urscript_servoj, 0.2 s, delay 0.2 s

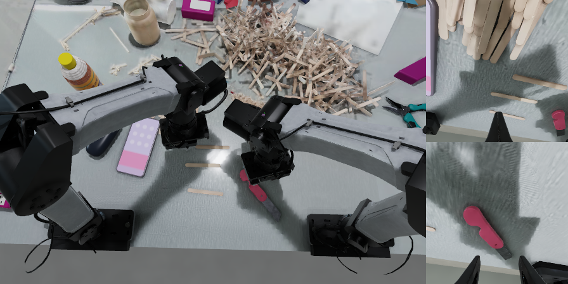R joints 53 99 61 -65 -11 36, 115 -99 53, -29 -5 -96, 27 -96 -3, 46. L joints -45 104 71 -65 8 -57, 189 87 67, -19 0 -98, 21 -98 -4, 0. Camera 4 20 717, 29 1 -96, 2 -100 0
servoj([0.9333, 1.7214, 1.0596, -1.1282, -0.1969, 0.6245]) # right
rq_move(132) # right
servoj([-0.7887, 1.8220, 1.2476, -1.1322, 0.1358, -0.9986]) # left
rq_move(255) # left

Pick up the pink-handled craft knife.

servoj([0.9558, 1.7470, 1.0820, -1.1874, -0.2067, 0.6350]) # right
rq_move(131) # right
servoj([-0.7901, 1.8194, 1.2528, -1.1245, 0.1335, -1.0048]) # left
rq_move(254) # left
